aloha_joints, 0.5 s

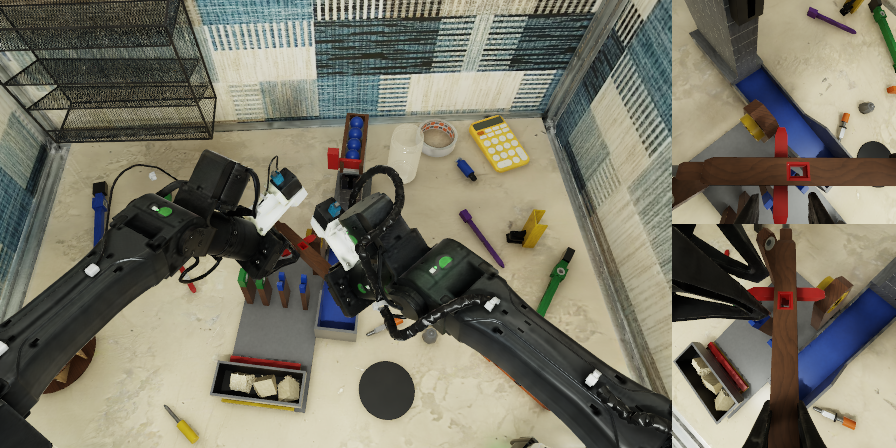R joints 38 83 72 -45 -8 7, 282 -56 189, 34 45 -83, 58 -79 -19, 18. L joints -32 100 87 -47 20 10, 341 24 177, 20 -55 -81, -77 -60 22, 35. Camera 19 -46 827, 49 -2 -87, -5 -100 -1
[-0.564, 1.750, 1.520, -0.813, 0.356, 0.179, 0.37, 0.664, 1.447, 1.251, -0.778, -0.145, 0.124, 0.19]

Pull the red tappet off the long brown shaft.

[-0.556, 1.728, 1.494, -0.809, 0.359, 0.186, 0.00, 0.665, 1.447, 1.251, -0.783, -0.143, 0.124, 0.00]
